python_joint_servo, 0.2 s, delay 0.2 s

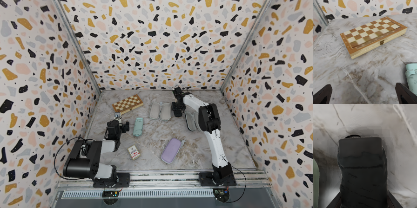R joints 20 141 115 -47 5 16, 515 -128 18, 31 2 -95, 7 -100 0, 54. L joints -4 81 15 39 -8 1, 351 304 82, 89 9 -44, 6 -100 -7, 94. Camera -145 62 870, 64 -2 -77, -1 -100 1
right.servo_j([0.355, 2.458, 2.013, -0.826, 0.088, 0.281])
right.gripper.move(0.054)
left.servo_j([-0.069, 1.414, 0.270, 0.676, -0.147, 0.026])
left.gripper.move(0.094)

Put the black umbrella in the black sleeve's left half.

right.servo_j([0.334, 2.331, 2.075, -1.007, 0.009, 0.291])
right.gripper.move(0.013)
